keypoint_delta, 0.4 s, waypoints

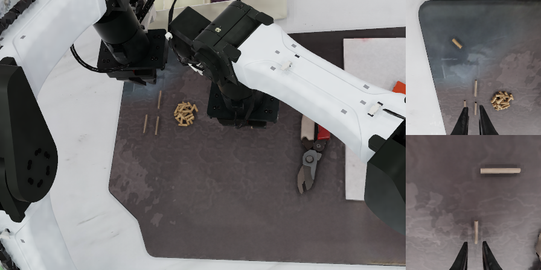R -51 691 327, 1 100 6, 99 0 -17, 19. L -214 651 400, 1 100 1, 100 -1 -8, 13. Camera 719, -17 90 40, 98 18 0

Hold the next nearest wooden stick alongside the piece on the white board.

R501511499496500500505499499 L500501500495499499504499498
